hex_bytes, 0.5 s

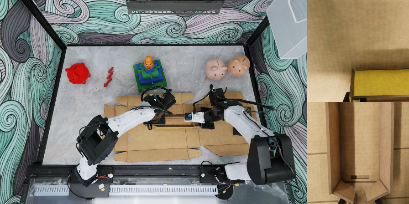R 218 859 210, -36 93 -1, 1 1 100, 28. L 8 860 212, 1 100 -1, 100 -1 0, 8. Camera 893, 0 94 35, 100 0 0

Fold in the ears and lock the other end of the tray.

7C17EC60D83D86AAD1A1A800800800800800800FFF
